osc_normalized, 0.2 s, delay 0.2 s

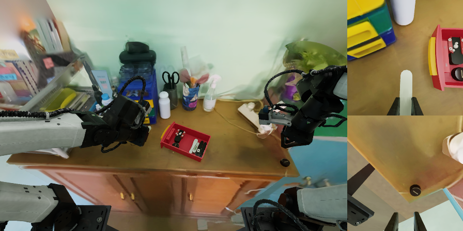R 207 -369 123, -1 0 -100, 79 -62 -1, 19. L 271 123 92, 57 -25 -78, -42 -91 -2, 14. Camera -79 -4 555, 69 2 -72, 1 -100 -1

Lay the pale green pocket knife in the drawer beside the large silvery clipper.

[0.000, 0.000, 0.000, 0.000, 0.000, 0.000, 0.61, 0.025, -0.342, 0.036, -0.033, -0.007, -0.050, 0.81]
